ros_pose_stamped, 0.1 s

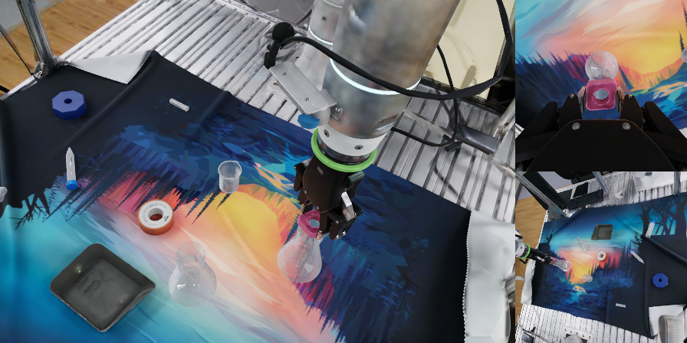R 511 191 165, 1 0 -100, -49 -87 0, 43. Camera 909 243 782, -56 -24 -79, -50 86 9
pose: {position: {x: 0.5106, y: 0.1910, z: 0.1649}, orientation: {x: -0.967, y: 0.255, z: -0.003, w: 0.001}}
gripper: {position: 0.0427}

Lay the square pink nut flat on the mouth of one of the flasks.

pose: {position: {x: 0.5092, y: 0.1895, z: 0.1538}, orientation: {x: -0.967, y: 0.256, z: -0.001, w: 0.000}}
gripper: {position: 0.0021}
